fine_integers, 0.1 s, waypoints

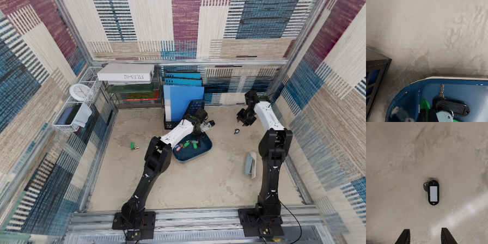R 503 -319 110, 20 4 -98, -69 -70 -17, 35. L 448 -46 65, 28 -27 -92, -91 -39 -16, 5. Camera -96 68 892, 62 -1 -78, -3 -100 -1
50265,-31852,10959,-27859,11519,-2585,3472,44766,-4633,6490,24899,-16997,5981,507

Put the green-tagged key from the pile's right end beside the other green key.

50206,-31855,10615,-27873,11511,-2618,3498,44639,-4887,13460,24492,-16762,7658,0
